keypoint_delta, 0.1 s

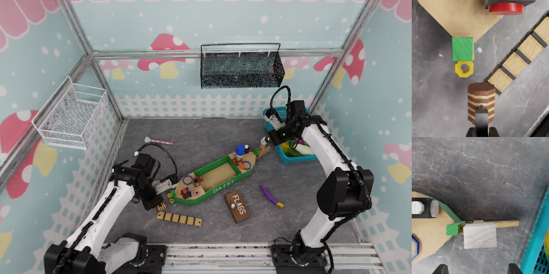R 291 687 548, -25 86 44, 87 0 50, 44. L -189 757 291, 21 98 8, 51 -4 -86, 9. Camera 886, 0 78 63, 100 0 0

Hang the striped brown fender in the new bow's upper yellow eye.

R500500500496500498504500502 L501495514502498520512496505
